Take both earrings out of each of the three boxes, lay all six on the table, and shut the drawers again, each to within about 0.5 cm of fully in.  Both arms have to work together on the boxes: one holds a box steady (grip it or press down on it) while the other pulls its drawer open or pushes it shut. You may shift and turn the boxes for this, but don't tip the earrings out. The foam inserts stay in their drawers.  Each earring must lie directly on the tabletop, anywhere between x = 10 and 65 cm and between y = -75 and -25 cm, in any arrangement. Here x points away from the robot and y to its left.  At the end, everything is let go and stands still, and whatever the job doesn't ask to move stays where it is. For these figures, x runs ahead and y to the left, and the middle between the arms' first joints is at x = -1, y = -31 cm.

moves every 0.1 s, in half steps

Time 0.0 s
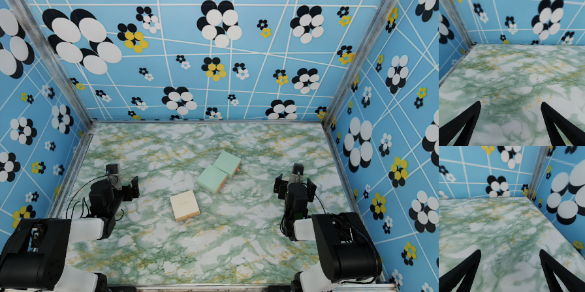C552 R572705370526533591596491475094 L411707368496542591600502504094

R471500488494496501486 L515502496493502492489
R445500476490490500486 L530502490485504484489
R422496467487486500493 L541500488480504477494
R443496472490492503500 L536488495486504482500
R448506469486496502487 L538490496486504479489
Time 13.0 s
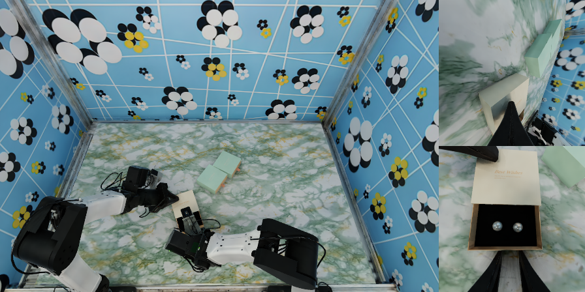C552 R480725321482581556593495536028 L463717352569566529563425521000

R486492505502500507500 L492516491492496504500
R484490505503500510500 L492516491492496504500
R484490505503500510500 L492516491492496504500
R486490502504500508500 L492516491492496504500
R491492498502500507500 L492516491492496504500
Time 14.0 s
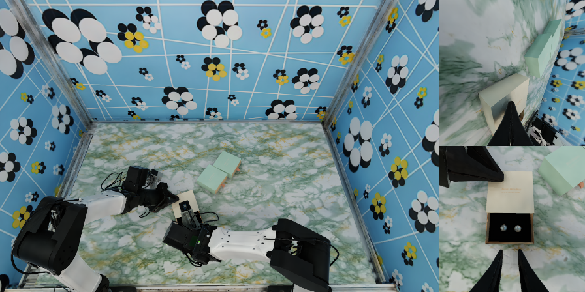C552 R479714322480583552593500536025 L463717352569566529563425521000

R518470516472502487500 L492516491492496504500
R514498518476498485500 L492516491492496504500
R504512521479496484500 L493516490492496504500
R496520519482494487500 L492516491492496504500
R494528518484496488500 L492516491492496504500
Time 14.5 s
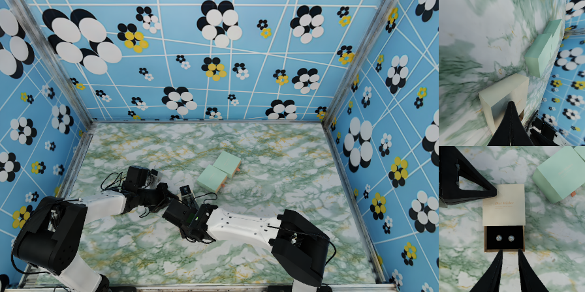C552 R479710329484589543594500534025 L463717352569566529563425521000

R495528514486496489500 L492516491492496504500
R492526514489496492500 L492516491492496504500
R492522511490496493500 L492516491492496504500
R494526505492496494500 L492516491492496504500
R494528501494498495500 L492516491492496504500
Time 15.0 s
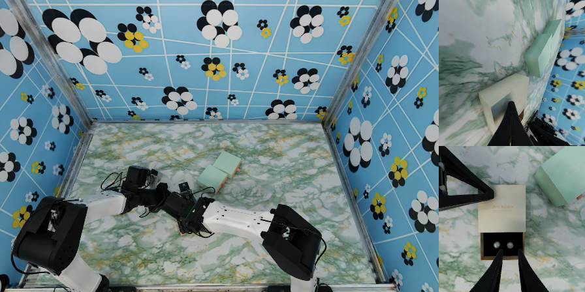C552 R479713332486591539594499535025 L463717352569566529563425521000

R494530501495498496500 L492516491492496504500
R493532502 L492516491492496504500
R495528504 L492516491492496504500
R496526502 L492516491492496504500
R498524499 L492516491492496504500
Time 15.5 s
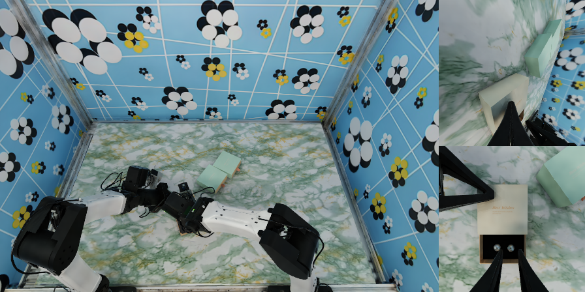C552 R478714332486591539593499536025 L463717352569566529563425521000

R500524497496500495500 L492516491492496504500
R500524497496500495500 L492516491492496504500
R500524497496500495500 L492516491492496504500
R500520497 L492516491492496504500
R498508499 L492516491492496504500
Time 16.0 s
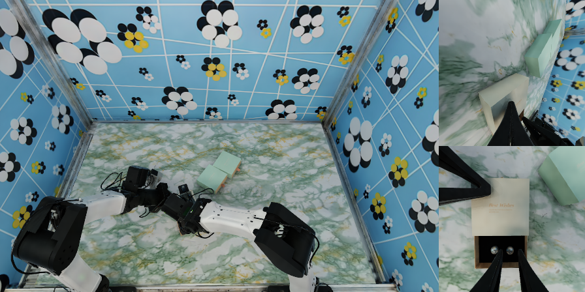C552 R479717332488592538593497536025 L463717352569566529563425521000

L492516491492496504500
L492516491492496504500
L492516491491496506500
L492516491492496504500
L492516491492496504500
R499502502 L492516491492496504500
R500504503 L492516491492496504500
R500510503 L492516491492496504500
R502518501 L492516491492496504500
R504524498 L492516491492496504500
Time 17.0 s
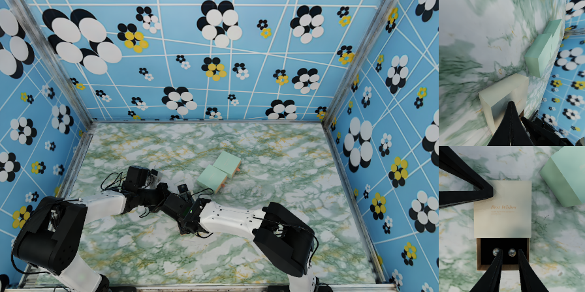C552 R477717332487591538593499536025 L463717352569566529563425521000

R507526498 L492516491492496504500
R510522497 L492516491492496504500
R510516497 L492516491492496504500
R510512497 L492516491492498504500
R511512496 L492516491492496504500
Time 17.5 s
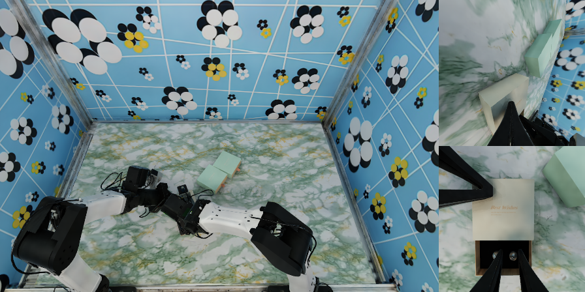C552 R477719333486591538593499536025 L463717352569566529563425521000

R511512496 L492516491492496504500
R511512496 L492516491492496504500
R511510496 L492516491492496504500
R507506498 L492516491492496504500
R503504500 L492516491492496504500
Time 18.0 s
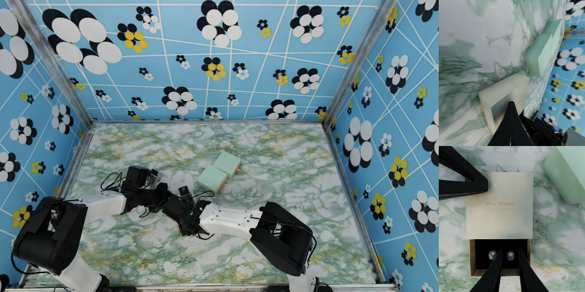C552 R478720332488592538593498536025 L463717352569566529563425521000

R500500500 L492516491492496504500
L492516491492496504500
L492516491492496504500
L492516491492496504500
R502500501500500500484 L492516491492496504500
R502500501500500500484 L492516491492496504500
R502500501500500500492 L492516491492496504500
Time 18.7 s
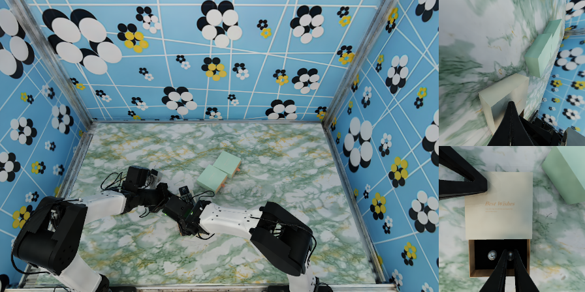C552 R479720332488592538593498536012 L463717352569566529563425521000

L492516491492496504500
R500492500 L492516491492496504500
R500486500 L492516491492496504500
R500462500 L492516491492496504500
R500438500 L492516491492496504500
R499438502 L492516491492496504500
R496446502 L492516491492496504500
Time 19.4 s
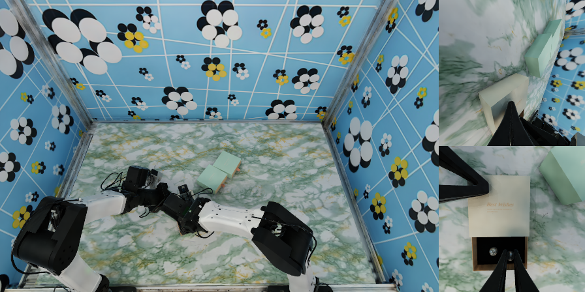C552 R479718332490592537593496536012 L463717352569566529563425521000

R500460500 L492516491492496504500
R499466502 L492516491492496504500
R495464504502500507500 L492516491492496504500
R495464504502500507500 L492516491492496504500
R492466504502500507500 L492516491492496504500
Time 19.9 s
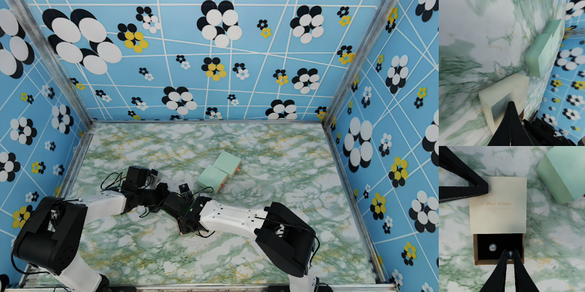C552 R479715332489592537593497535011 L463717352569566529563425521000

R492476504504500505500 L492516491491496506500
R496490502 L492516491492496504500
L492516491492496504500
R501504498 L492516491492496504500
R501504498 L492516491492496504500
R500504500 L492516491492496504500
R502504501 L492516491492496504500
R502504501 L492516491492496504500
L492516491492496504500
L492516491492496504500
L492516491492496504500
R502504501 L492516491492496504500
R523502480 L492516491492496504500
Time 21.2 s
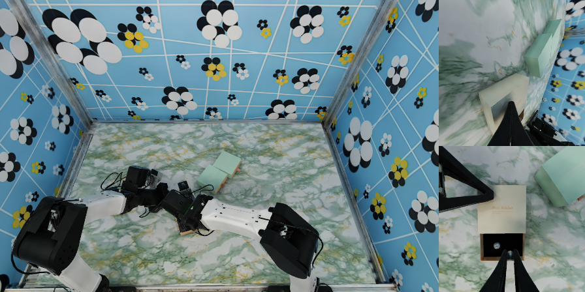C552 R479712332488592538594498535011 L463717352569566529563425521000

R544502458 L492516491492496504500
R557498448500500500500 L492516491492496504500
R547492448 L492516491492496504500
R536494455504500505500 L492516491492496504500
R528514466 L492516491492496504500
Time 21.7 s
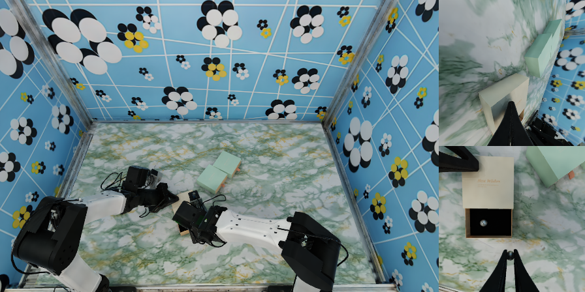C552 R489713323488592536593497537011 L463717352569566529563425521000

R521528476 L492516491492496504500
R508552486 L492516491492496504500
R499570494 L492516491491496506500
R494558498 L492516491492496504500
R490548500 L492516491492496504500
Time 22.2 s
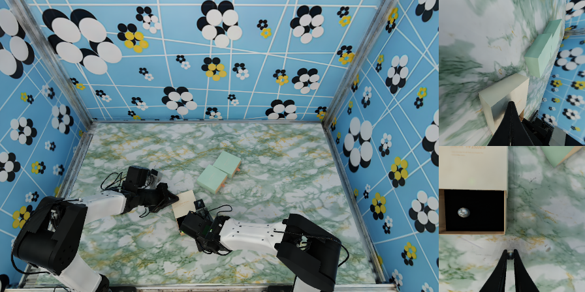C552 R492722321489592537593497537011 L463717352569566529563425521000

R490532500 L492516491492496504500
R491520498 L492516491492496504500
R498518496 L492516491492496504500
R501516496498502499518 L492516491492496504500
R503516492500500497518 L492516491492496504500
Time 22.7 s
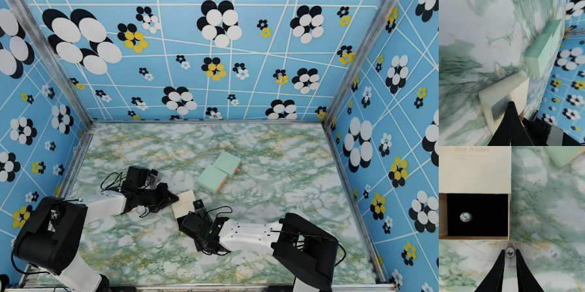C552 R491723321486591538593499536023 L463717352569566529563425521000

R505512494500500497510 L492516491492496504500
R505508494 L492516491491496506500
R505468494 L492516491492496504500
R504430495 L492516491492496504500
R497416498 L492516491492496504500
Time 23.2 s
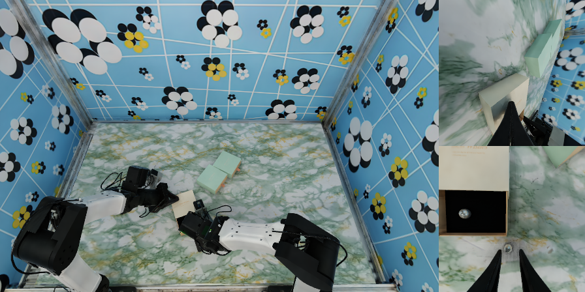C552 R492722321488592537593497537029 L463717352569566529563425521000

R488414503 L492516491492496504500
R485446504 L492516491492496504500
R485476504496502495500 L492516491492496504500
R462494517496502495500 L492516491492496504500
R441508528496502495500 L492516491492496504500
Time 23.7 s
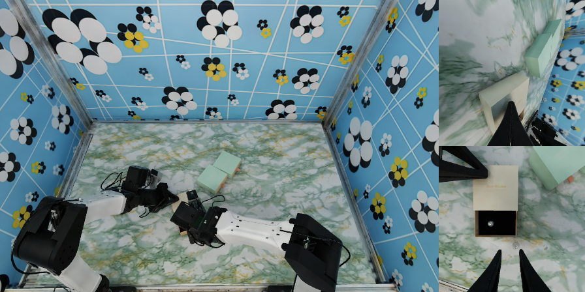C552 R485710324486591538593500536029 L463717352569566529563425521000

R440514530 L492516491492496504500
R445514526 L492516491492496504500
R455510524 L492516491492496504500
R462508521 L492516491491496506500
R474516515 L492516491492496504500
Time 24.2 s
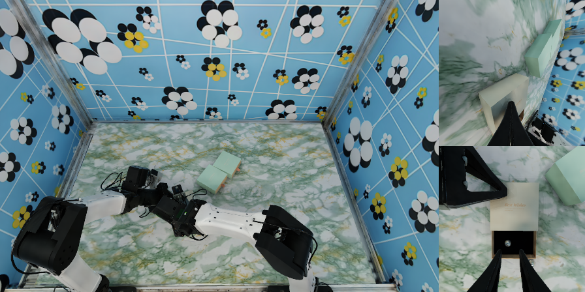C552 R474713329486591538593499536029 L463717352569566529563425521000

R486524509 L492516491492496504500
R494528505 L492516491492496504500
R494526505 L492516491492496504500
R494522505 L492516491492496504500
R495524504 L492516491492496504500
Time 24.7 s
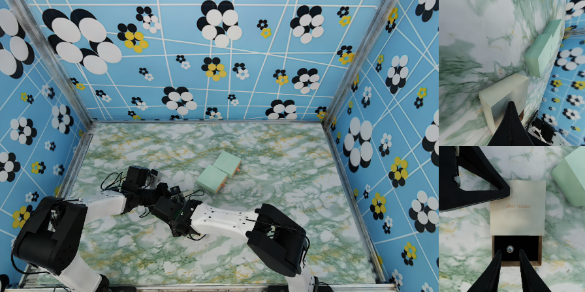C552 R472716330487592537593498536029 L463717352569566529563425521000

R498528503 L492516491492496504500
R502534501 L492516491492496504500
R504530501 L492516491492496504500
R504524501 L492516491492496504500
R502518501 L492516491492496504500
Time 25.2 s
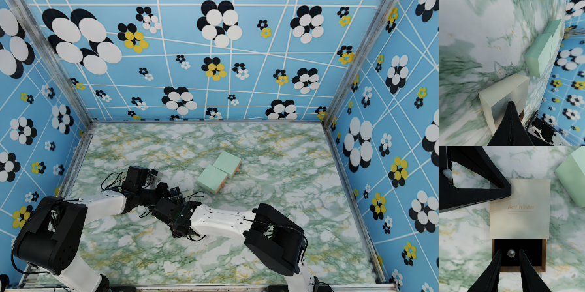C552 R471718330486592538593499536029 L463717352569566529563425521000

R503516500 L492516491492496504500
R506516499 L492516491492496504500
R506516499 L492516491492496504500
R506516499 L492516491492496504500
R503512500 L492516491492496504500
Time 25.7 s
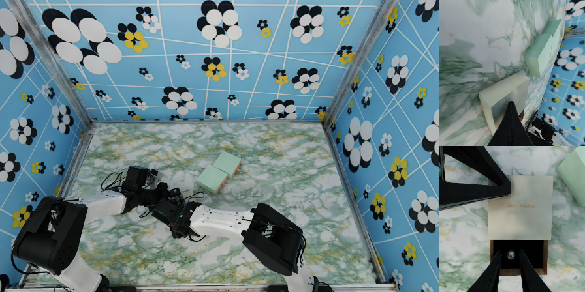C552 R472720330487592537593498536029 L463717352569566529563425521000

R503506500 L492516491492496504500
L492516491492496504500
L492516491492496504500
L492516491492496504500
L492516491492496504500
L492516491492496504500
L492516491492496504500
L492516491492496504500
L492516491491496506500
L492516491492496504500
L492516491492496504500
R497498500502500501480 L492516491492496504500
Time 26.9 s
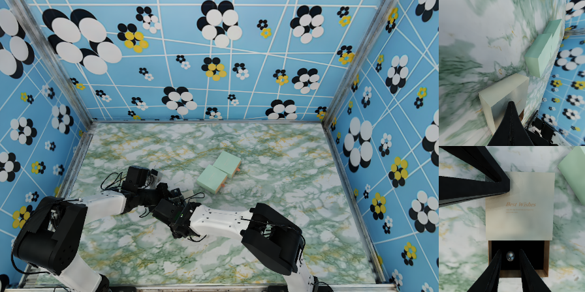C552 R472721330488592537593498536024 L463717352569566529563425521000

R497498500502500501480 L492516491492496504500
R497498500500500500490 L492516491492496504500
L492516491491496506500
R498490499 L492516491492496504500
R498484499 L492516491492496504500
R498460499 L492516491492496504500
R497436500 L492516491492496504500
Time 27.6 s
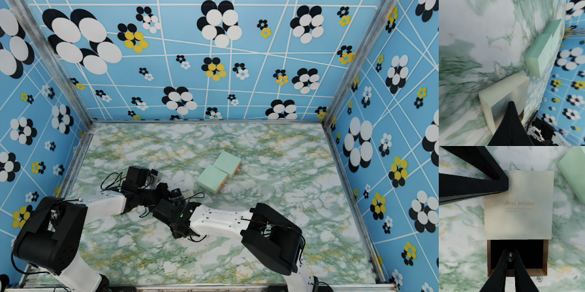C552 R473720330489593536593497536011 L463717352569566529563425521000

R493436502 L492516491492496504500
R493446502 L492516491492496504500
R497462500 L492516491492496504500
R498472499 L492516491492496504500
R497472500 L492516491492496504500
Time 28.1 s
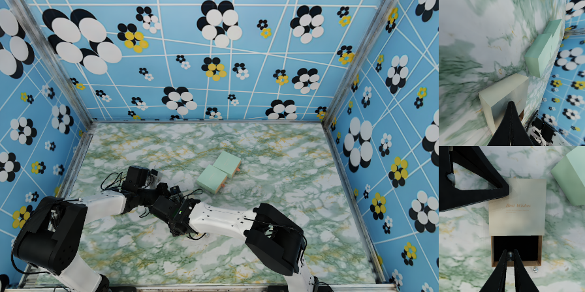C552 R473716330490593536593497536011 L463717352569566529563425521000

R494472501 L492516491491496506500
R493472502504500505500 L492516491492496504500
R492478504504500505500 L492516491492496504500
R495488504 L492516491492496504500
L492516491492496504500
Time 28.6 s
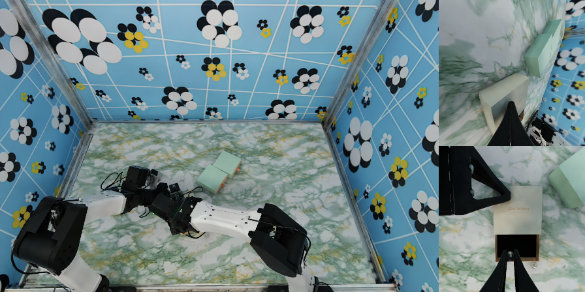C552 R472712330487592537593499536011 L463717352569566529563425521000

L492516491492496504500
L492516491491496506500
L492516491492496504500
L492516491492496504500
L492516491492496504500
L492516491492496504500
L492516491492496504500
L492516491492496504500
L492516491492496504500
R520502477504500501500 L492516491492496504500
R539500454510500503500 L492516491492496504500
R551500438512498504500 L492516491492496504500
R541494438514498508500 L492516491492496504500
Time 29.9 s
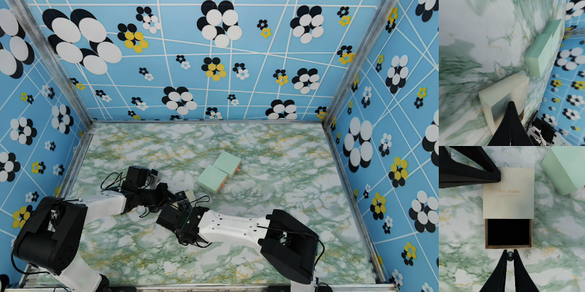C552 R479713323488591540593496536011 L463717352569566529563425521000

R527494450516500512500 L492516491492496504500
R521514466513502510500 L492516491492496504500
R516528475510502507500 L492516491492496504500
R507554488506502505500 L492516491492496504500
R500572493505500504500 L492516491492496504500
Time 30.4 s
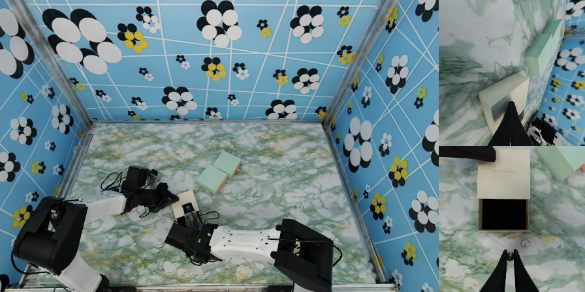C552 R483717317485588545593497536011 L463717352569566529563425521000

R495562496 L492516491492496504500
R495554496 L492516491492496504500
R495540496 L492516491492496504500
R496528495 L492516491492496504500
R502526494 L492516491492496504500
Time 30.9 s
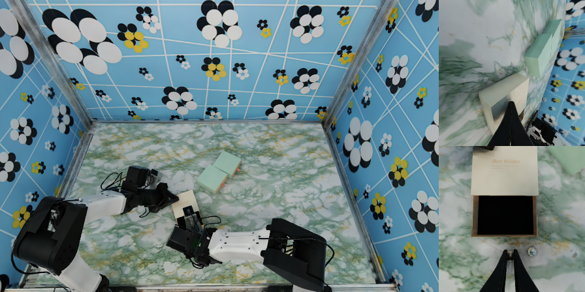C552 R482723318483587546593499536011 L463717352569566529563425521000

R506524492500498497521 L492516491492496504500
R509522492499498494521 L492516491492498504500
R510518490499498494512 L492516491492496504500
R510514490 L492516491492496504500
R504506505 L492516491492496504500
R496498522 L492516491492496504500
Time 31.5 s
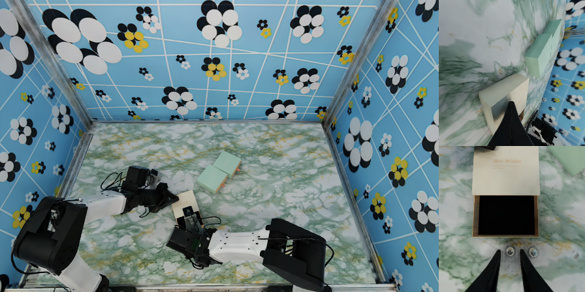C552 R481723318482587547593500536031 L463717352569566529563425521000

R486498539 L492516491492496504500
R475498554 L492516491492496504500
R476504555498496496500 L492516491492496504500
R481508546496494495500 L492516491492496504500
R484508538496494495500 L492516491492496504500
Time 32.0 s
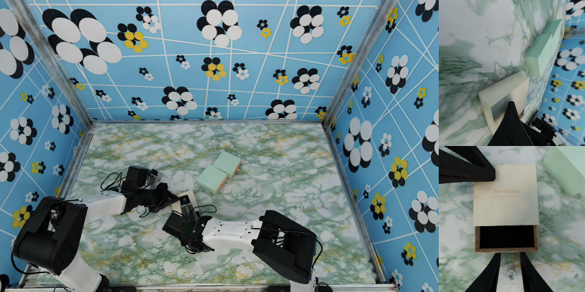C552 R477722328484586548594499534031 L463717352569566529563425521000

R488508523496494495500 L492516491491496506500
R490508520497494498500 L492516491492496504500
R490508517497494498500 L492516491492496504500
R488508519497494498500 L492516491492496504500
R487506520497494498500 L492516491492496504500
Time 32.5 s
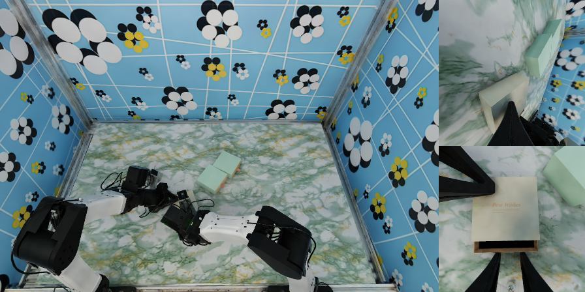C552 R476722332484586548594498534031 L463717352569566529563425521000

R488506519497494498500 L492516491492496504500
R488506519496494499500 L492516491491496506500
R488506519496494499500 L492516491492496504500
R490506513 L492516491492496504500
R492506507 L492516491492496504500
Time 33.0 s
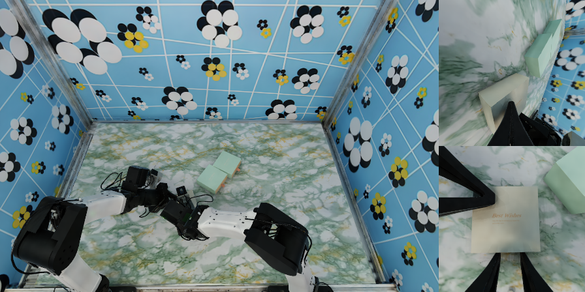C552 R475722335484587547594498535031 L463717352569566529563425521000

R493506502 L492516491492496504500
R494506501 L492516491492496504500
R494506501 L492516491492496504500
R497504500 L492516491492496504500
L492516491491496506500
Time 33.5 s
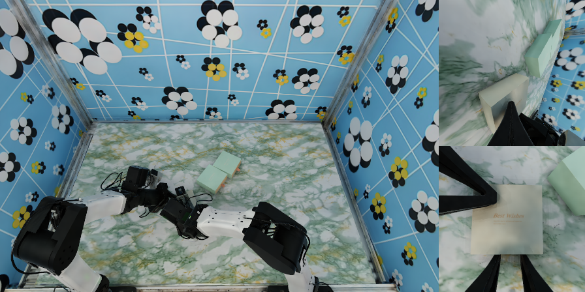C552 R474723335484588545593498537031 L463717352569566529563425521000

L492516491492496504500
L492516491492496504500
L492516491491496506500
L492516491492496504500
L492516491492496504500
L492516491492496504500
L492516491492496504500
R499490492 L497486498502498501500
R500480480 L501458506512500497500
R502476474 L503444510518500496500
R510440467509502504500 L505406514532500491500
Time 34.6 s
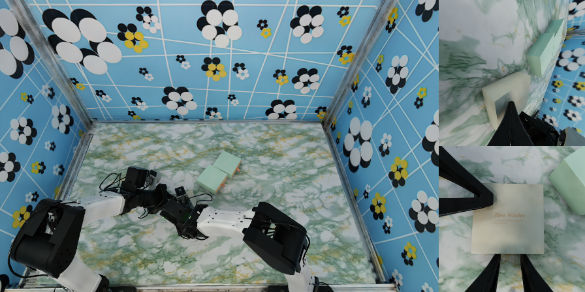C552 R474722334484588545593498537031 L461717350567568529565427522000

R517404458518502506500 L512366521544502485500
R524404468518502506500 L522360534549502482500
R533428482515502504500 L532366547548500479500
R555470514508492499500 L545396556534490481500
R574498531503482492500 L558410566526478479500
